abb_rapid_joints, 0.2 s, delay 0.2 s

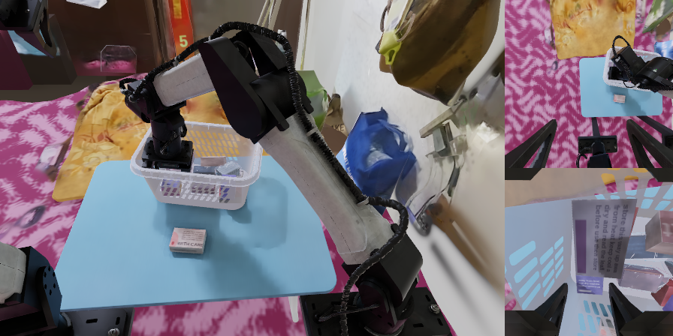R joints 43 145 113 -48 2 47, 385 115 56, 14 9 -99, -7 -99 -10, 58. L joints 11 78 97 -85 6 12, 273 266 404, 43 -3 -90, -3 -100 1, 94. Camera -166 -11 576, 73 -10 -67, -9 -99 5
T_ROB_R: MoveAbsJ [42.6,145.5,113.2,-48.2,1.9,46.6], vmax, fine, tool0;
T_ROB_R: g_MoveTo 58.0;
T_ROB_L: MoveAbsJ [11.5,77.7,97.3,-84.9,6.4,11.8], vmax, fine, tool0;
T_ROB_L: g_MoveTo 93.7;

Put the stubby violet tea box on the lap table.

T_ROB_R: MoveAbsJ [42.7,147.5,109.5,-41.8,2.6,45.5], vmax, fine, tool0;
T_ROB_R: g_MoveTo 59.0;
T_ROB_L: g_MoveTo 93.5;
